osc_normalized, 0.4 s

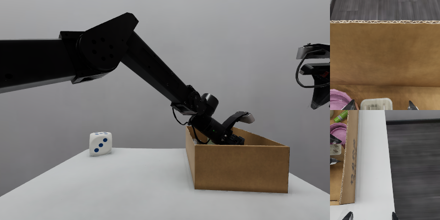R 241 -335 196, 64 -5 -77, -8 -100 0, 27. L 373 -249 47, -4 -80 -60, -100 6 -1, 40. Camera -37 -12 194, 100 1 -3, 1 -100 -1

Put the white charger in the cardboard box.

[0.000, 0.000, 0.000, 0.000, 0.000, 0.000, 0.34, -0.043, 0.123, 0.187, 0.018, 0.029, -0.012, 0.02]
